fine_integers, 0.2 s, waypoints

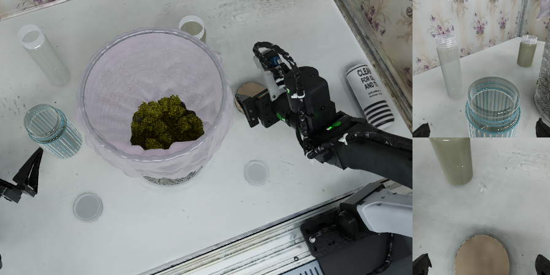R 326 -230 84, 80 17 -57, 21 -98 0, 92. L 346 258 147, 73 -68 -9, -68 -73 -1, 92. Camera 13 9 835, 31 -12 -94, -35 -94 0
32579,-23002,8449,-26877,-2923,-14048,9221,34585,25759,14707,18676,-7459,17167,9237

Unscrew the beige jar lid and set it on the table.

32591,-22998,8466,-26869,-2923,-14059,9320,34299,25876,14363,18823,-7262,16871,9320
